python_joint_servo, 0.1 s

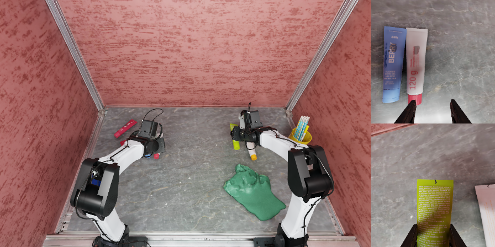R joints 10 110 75 -17 -6 18, 481 -192 95, 58 21 -79, 2 -97 -24, 34. L joints -14 98 62 -21 3 -21, 406 188 90, 51 -19 -84, 3 -97 24, 42. Camera -113 64 898, 64 0 -77, 0 -100 1
right.servo_j([0.183, 1.914, 1.303, -0.293, -0.108, 0.307])
right.gripper.move(0.034)
left.servo_j([-0.243, 1.714, 1.090, -0.372, 0.046, -0.364])
left.gripper.move(0.042)

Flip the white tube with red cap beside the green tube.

right.servo_j([0.172, 1.945, 1.315, -0.331, -0.019, 0.250])
right.gripper.move(0.000)
left.servo_j([-0.262, 1.768, 1.119, -0.403, -0.055, -0.317])
left.gripper.move(0.041)
